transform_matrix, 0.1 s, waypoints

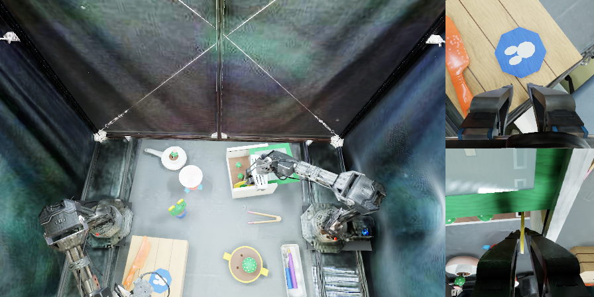R 167 -123 110, -13 33 -94, -98 -16 8, 3. L -264 242 122, 34 -28 -90, -65 -76 -1, 18. Camera -210 -10 1220, 43 -1 -90, 2 -100 2
right matrix: 0.121 -0.984 -0.130 0.167 -0.932 -0.158 0.325 -0.123 -0.340 0.082 -0.937 0.110; gripper: 0.003
left matrix: 0.681 -0.647 0.343 -0.264 -0.581 -0.763 -0.284 0.242 0.445 -0.006 -0.895 0.122; gripper: 0.018

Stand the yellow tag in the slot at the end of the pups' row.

right matrix: 0.125 -0.983 -0.132 0.166 -0.932 -0.162 0.325 -0.123 -0.341 0.083 -0.936 0.098; gripper: 0.000
left matrix: 0.685 -0.643 0.342 -0.265 -0.578 -0.766 -0.282 0.243 0.443 -0.004 -0.896 0.122; gripper: 0.017
